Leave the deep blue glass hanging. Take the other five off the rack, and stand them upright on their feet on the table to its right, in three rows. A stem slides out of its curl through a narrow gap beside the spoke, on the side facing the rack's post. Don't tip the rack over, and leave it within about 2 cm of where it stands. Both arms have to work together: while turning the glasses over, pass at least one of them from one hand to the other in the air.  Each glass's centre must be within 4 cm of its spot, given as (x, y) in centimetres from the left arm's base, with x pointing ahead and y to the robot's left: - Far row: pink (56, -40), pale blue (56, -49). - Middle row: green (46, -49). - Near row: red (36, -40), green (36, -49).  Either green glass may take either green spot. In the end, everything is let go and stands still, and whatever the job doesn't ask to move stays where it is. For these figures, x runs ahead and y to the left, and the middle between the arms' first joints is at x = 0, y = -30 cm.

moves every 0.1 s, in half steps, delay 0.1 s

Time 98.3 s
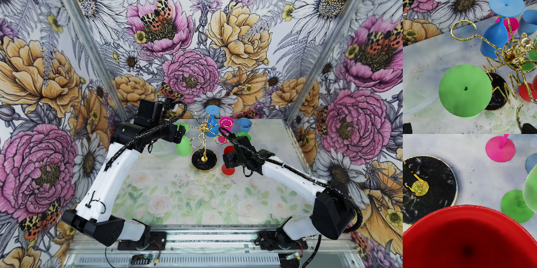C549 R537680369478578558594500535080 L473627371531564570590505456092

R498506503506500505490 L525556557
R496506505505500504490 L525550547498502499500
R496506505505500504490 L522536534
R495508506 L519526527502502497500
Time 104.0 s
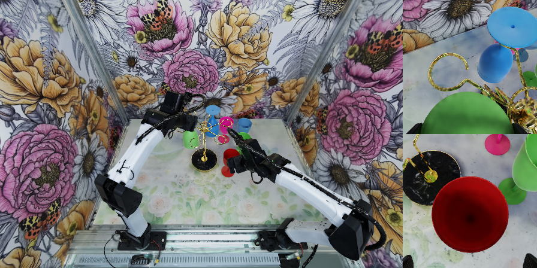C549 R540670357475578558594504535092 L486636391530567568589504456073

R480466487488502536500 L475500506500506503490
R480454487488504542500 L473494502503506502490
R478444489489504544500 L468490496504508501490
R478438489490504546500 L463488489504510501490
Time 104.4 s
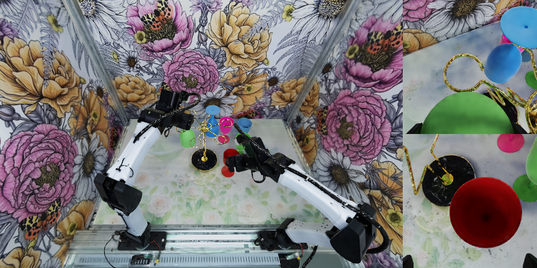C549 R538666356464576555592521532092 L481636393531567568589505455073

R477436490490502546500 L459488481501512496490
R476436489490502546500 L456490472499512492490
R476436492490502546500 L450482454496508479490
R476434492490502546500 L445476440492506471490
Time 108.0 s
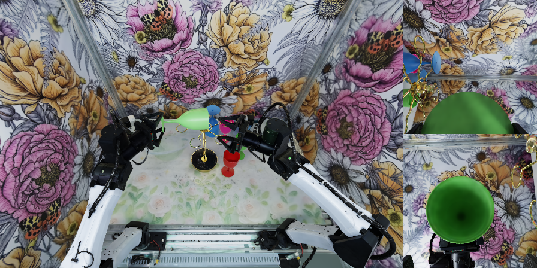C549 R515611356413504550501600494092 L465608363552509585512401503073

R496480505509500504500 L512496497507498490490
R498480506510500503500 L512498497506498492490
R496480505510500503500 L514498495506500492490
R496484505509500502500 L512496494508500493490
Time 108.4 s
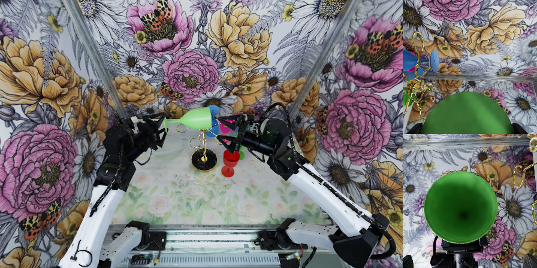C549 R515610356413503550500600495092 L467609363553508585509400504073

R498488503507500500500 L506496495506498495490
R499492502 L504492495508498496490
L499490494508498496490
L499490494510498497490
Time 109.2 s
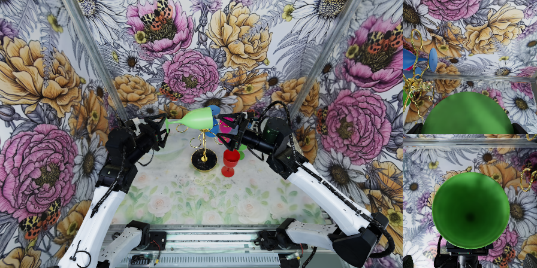C549 R515608356413500550500600499092 L468610363552506585507400502073

hold
hold
hold
hold
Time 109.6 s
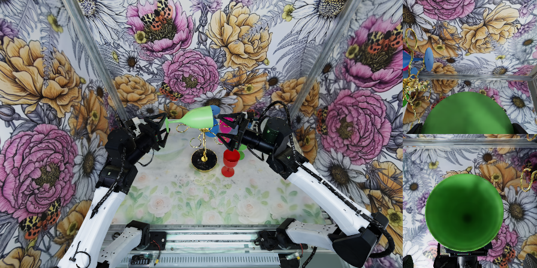C549 R515608356413500550500600499092 L468609362553503585506400500073

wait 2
R487500513498502499500
R476496525500504500500
R459494534
R451494535
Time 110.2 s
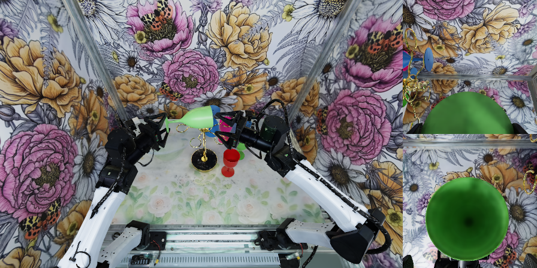C549 R512608358414501550500600498092 L468609362553503585506400500073

R450492532
R455490526502500501500
R464492521
R469492517
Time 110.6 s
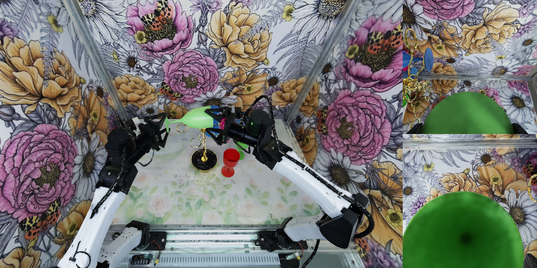C549 R503608364413503550501600497092 L468609362553503585506400500073

R475494513
R477494510
R487492507
R494490505
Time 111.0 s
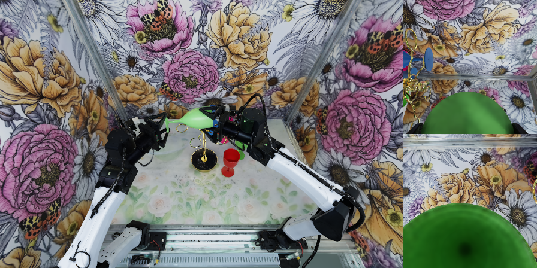C549 R499609366413503550502600497092 L468609362553503585506400500073

R499490502
R499490502
R500492500
R498492499
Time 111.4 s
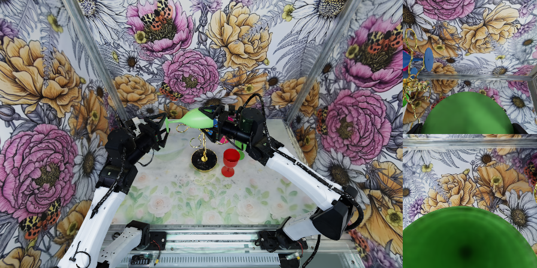C549 R499609366413503550501600497092 L468609362553503585506400500073

R498494499500498503460
R498496499502498501460
R500498500500498500460
R500498500500498500460
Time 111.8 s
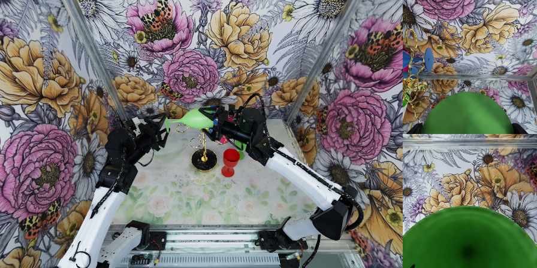C549 R499608366414502550501600498080 L468609362552503585506400500073

R500498500500498500460
L500512497494502501521
L502520494490506503521
R518504489501492496490 L501530473486512502518
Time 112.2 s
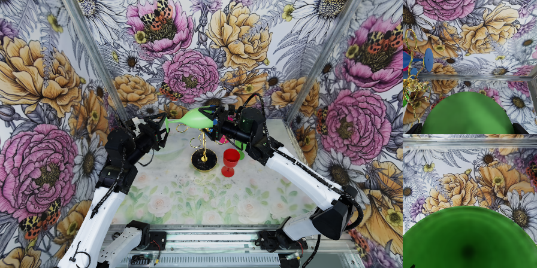C549 R498608366413502550501600498080 L468609362552504585506400500083

R535508477503484492490 L499534452483518502500
R555524471505482484490 L482520431490514500500
R567538465505482476490 L472506421496512499500
R556542462504484475490 L477502432498510499500
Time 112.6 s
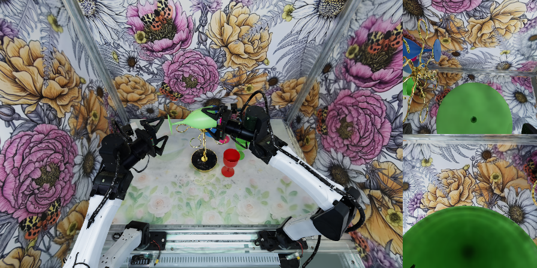C549 R503609366411504545504600500080 L466611355556507583506400504092

R546556450506480469490 L467496447500498500500
R542572439508476463490 L455494460503490500500
R546584427510474457490 L463500476502490501500
R551584420514474455490 L482508491
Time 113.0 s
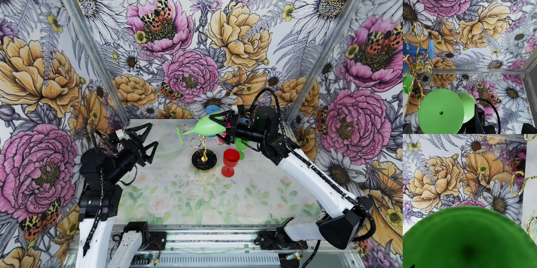C549 R510613360409513538517598507080 L458606345552500586506400497092

R537566435510480467490 L504516501493504500500
R542572439511482466490 L505518504493504500500
R548582444514484463490 L505514504494504501500
R542576454508488466490 L502512504494502501500
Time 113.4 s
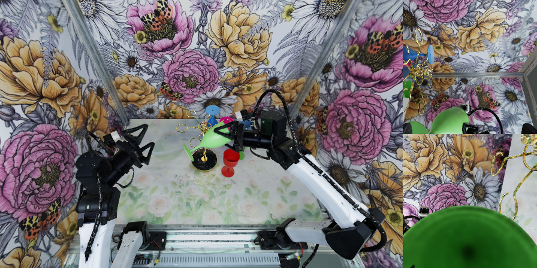C549 R515619352408524532531593518080 L457606344551500586506400497092

R550580458509490464490 L502510504
R556586460512490461490 L500506503
R551580466508492466490 L500504503
R556586470509494464490
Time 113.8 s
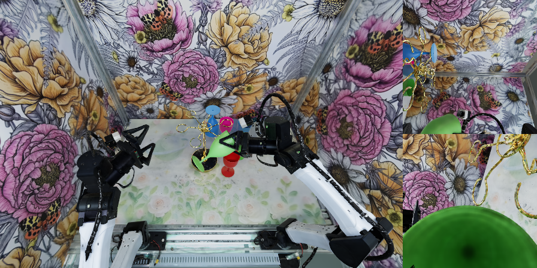C549 R522627348412535530544585528080 L457608344551502586505400499092

R559592475510496460490
R556588480508498463490
R561590483508498460490
R564592486509498459490
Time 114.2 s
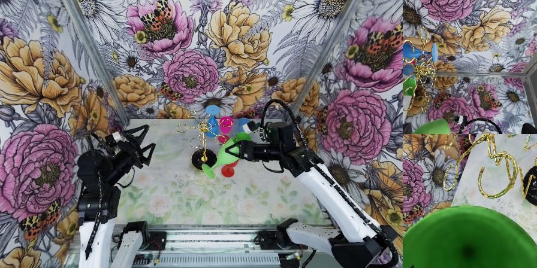C549 R529635346417546532555575536080 L457608345551502586505400500092

R560586488506498462490
R564590489505496461490
R567592491506496459490
R561586489504496462490
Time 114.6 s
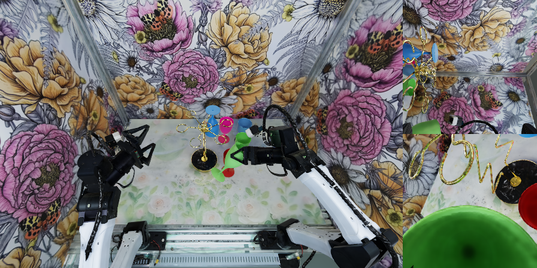C549 R536644347425556536567562542080 L457608345551502586506400499092

R560588490502494461490
R561590496500492460490
R561590499498494460490
R565596504499492459490
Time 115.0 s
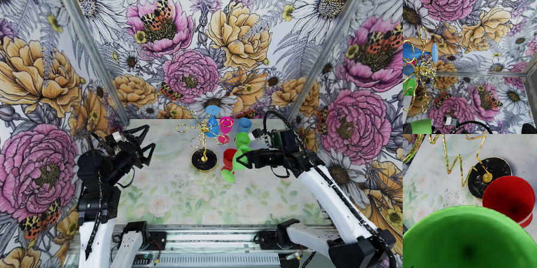C549 R544653349435565539575546547080 L457608345551502586506400499092

R568596509503490457490
R559582505501492463490
R559574515505488464490
R558568526509486464490
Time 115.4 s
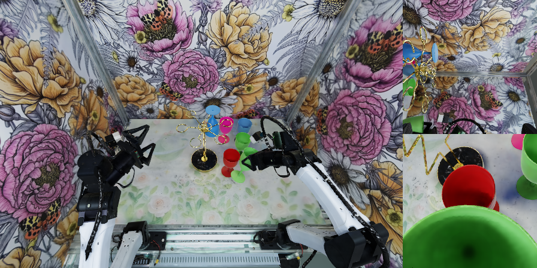C549 R553662354447574541581530551080 L457608345551502586506400499092

R552564524507488470490
R545560537509488472490
R539552548514488475490
R534544544513490480490
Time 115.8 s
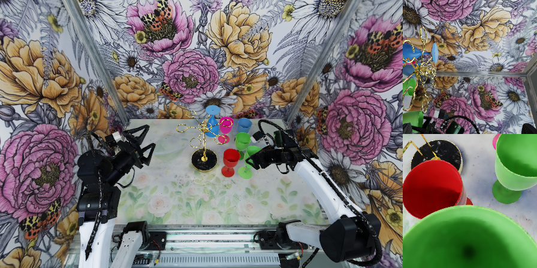C549 R560668361455577545581514558080 L457608345551502586506400499092

R524538544511492486490
R514532538510492490490
R509532534506494492490
R508528526504496495490
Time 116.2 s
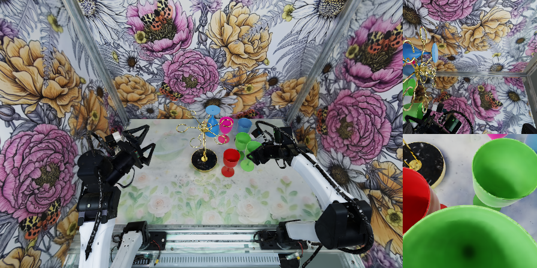C549 R563671370458575550578502562079 L457608345551502586506400499092

R507530510498498496490
R506532499494498498490
R503536490491500498490
R504542485488500499490
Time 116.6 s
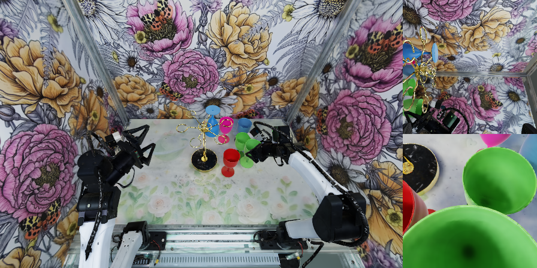C549 R562673374458574552577498564079 L457608345551502586506400499092

R502546481486500499490
R501552478483500499490
R501552476483500499490
R501546476484500498490
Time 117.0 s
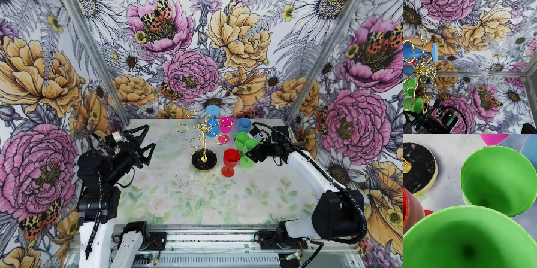C549 R562675375458575552576498564079 L457608345551502586506400499092

R501538476486500499490
R503534477486500499490
R505532476487500500490
R504532475486500499490
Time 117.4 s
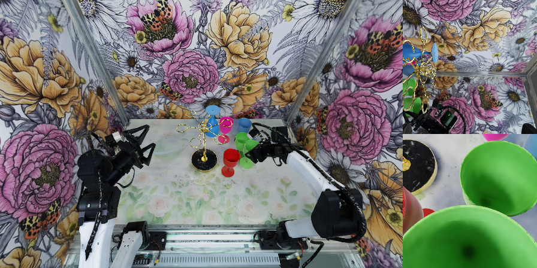C549 R562676375458575551576499565079 L457608345551502586506400499092

R501532476487500500490
R500528477487500500490
R500522480490500500490
R500512487493500500490
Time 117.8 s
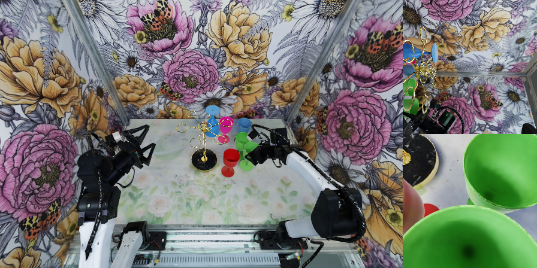C549 R563679374458577549576500565079 L457608345551502586506400499092

R500506493
R501502496
hold
hold
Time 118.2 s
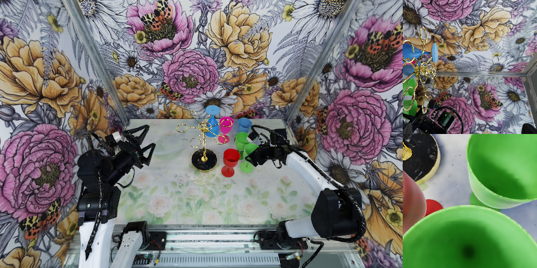C549 R563680372459578547576502565079 L457608345551502586506400499092

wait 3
R502496504503502502490
R504492508506502505490
R504498508506502505490
R504502508508502506490
R502508507506502505490
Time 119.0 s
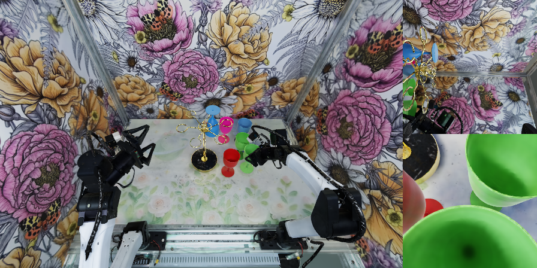C549 R563681372458578547576502565079 L457608345551502586506400499092

R502510507505500504490
R501506508505500504490
R501508508505500504490
R501510506
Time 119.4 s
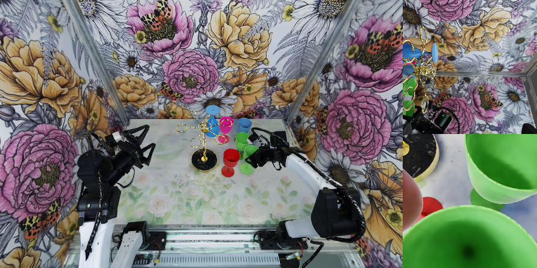C549 R563683372458578547576503565079 L457608345551502586506400499092

R502512504
R501508506
R501506506503502502490
R501504506
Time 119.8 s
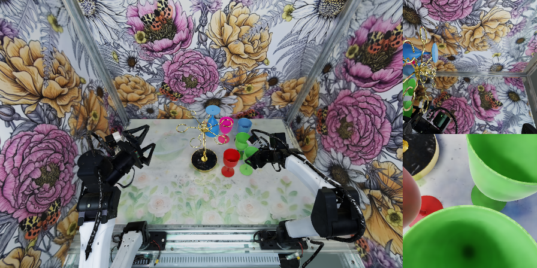C549 R563685372458578547576503565079 L457608345551502586506400499092

R502504504
R502502504500502503515
R502502504500502503515
R502502504500502503513
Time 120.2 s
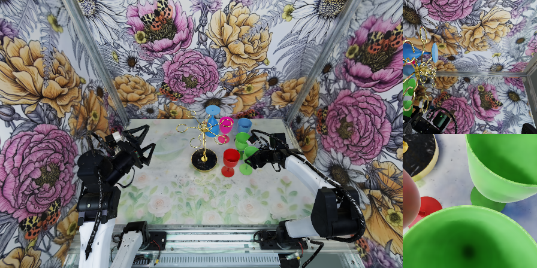C549 R563685372458577547576502565086 L457608345551502586506400499092

R502502504
R502502501
hold
R503494487497498500500
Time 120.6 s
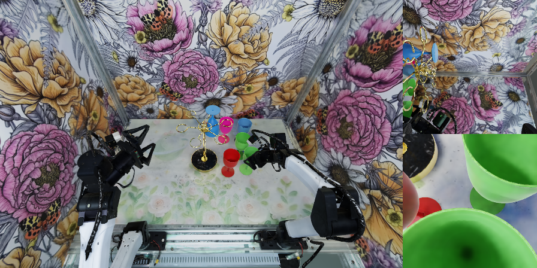C549 R563685372457577548577503564092 L457608345551502586506400499092

R505484474494496501500
R510476460491494498500
R512464451491494498500
R517444448496492499500
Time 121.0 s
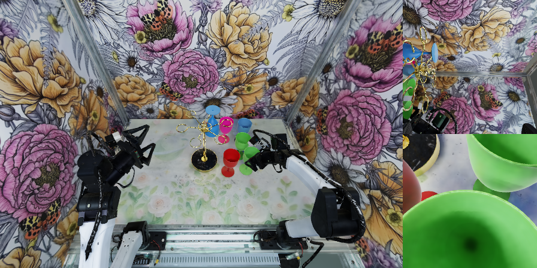C549 R565686369457579544577507564092 L457608345551502586506400499092

R519428449500492500500
R529414469508496499500
R534408485514500498500
R522432494511500498500
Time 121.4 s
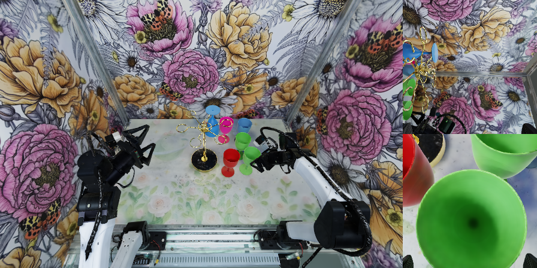C549 R569677364457578545577507563092 L457608345551502586506400499092

R509460492507496498500
R497480488502494497500
R496484489502494497500
R496482492
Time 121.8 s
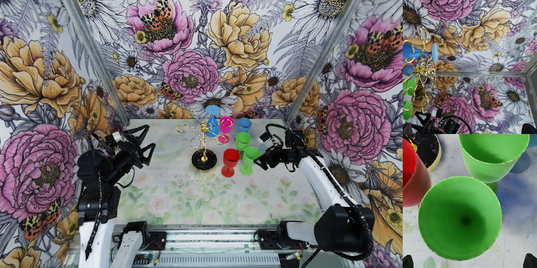C549 R572673364457577547578505562092 L457608345551502586506400499092

R498480493
R496480495
R497482498
R498492499
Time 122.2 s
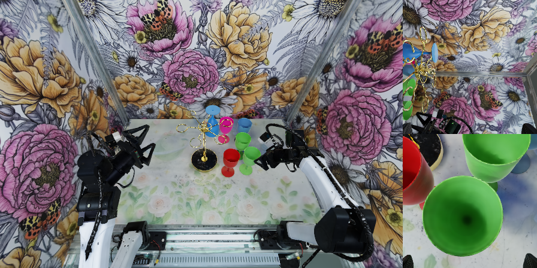C549 R571671364457577547577504564092 L457608345551502586506400499092

hold
hold
hold
hold
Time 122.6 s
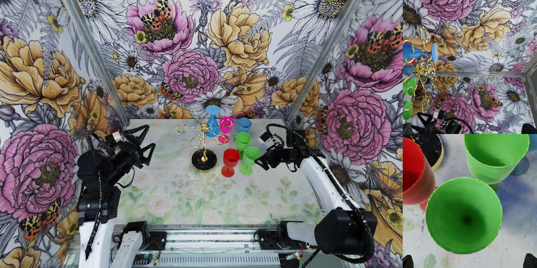C549 R571670363457577548577503564092 L457608345551502586506400499092

hold
hold
hold
hold
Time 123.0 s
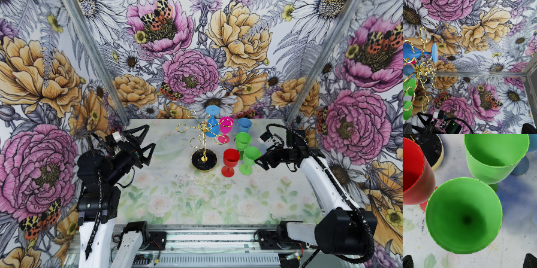C549 R571670363457577548577503564092 L457608345551502586506400499092

hold
hold
hold
hold
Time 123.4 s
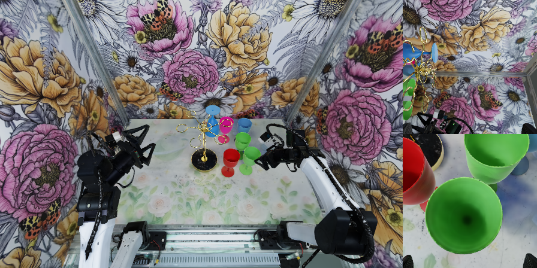C549 R571670363457577548577503564092 L457608345551502586506400499092

hold
hold
hold
hold
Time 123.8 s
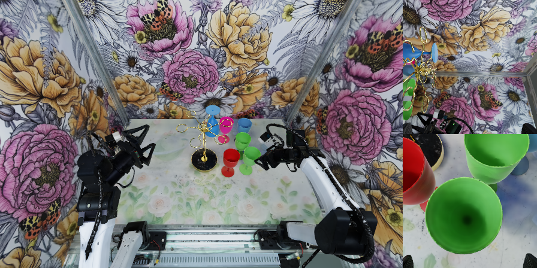C549 R571670363457577548577503564092 L457608345551502586506400499092

done
